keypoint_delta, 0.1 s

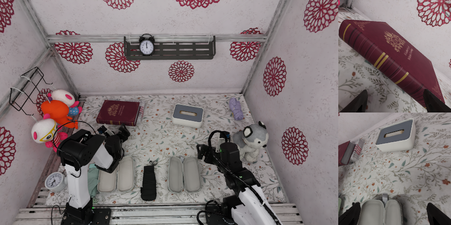R 174 735 396, -30 56 78, 89 45 2, 93. L -287 823 568, -15 20 97, 78 -57 24, 82. Camera 888, 0 77 64, 100 0 0

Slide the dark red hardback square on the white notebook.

R500500500 L475498501562535483511471520
